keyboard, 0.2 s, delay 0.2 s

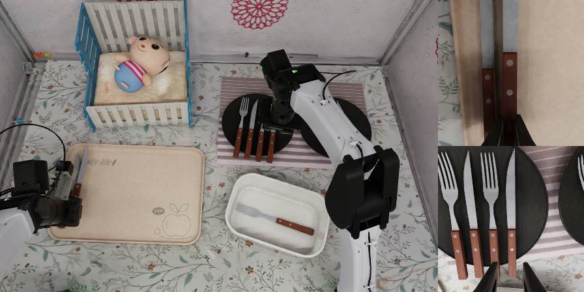R 169 761 445, 3 99 16, 98 0 -19, 29. L -346 828 236, 0 96 29, 100 2 -5, 14. Camera 858, 2 89 45, 100 -3 0

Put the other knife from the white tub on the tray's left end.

R> x1 L> x14
